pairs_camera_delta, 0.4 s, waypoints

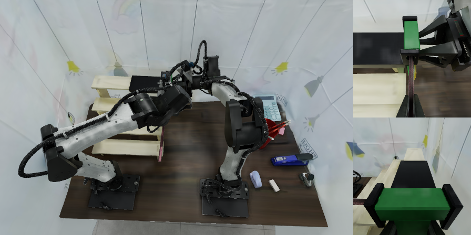R -25 -138 803, -99 5 14, 3 -86 51, 34. L -38 -68 725, 5 -36 93, 100 6 -4, 6. Camera 855, 0 -51 -86

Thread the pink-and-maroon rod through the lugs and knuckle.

R: position x=+0 y=+0 z=+0 rotation rx=+0.0 ry=+0.5 rz=+0.2 grip=-34 | L: position x=+0 y=-2 z=-2 rotation rx=+0.7 ry=+0.0 rz=-0.4 grip=-6
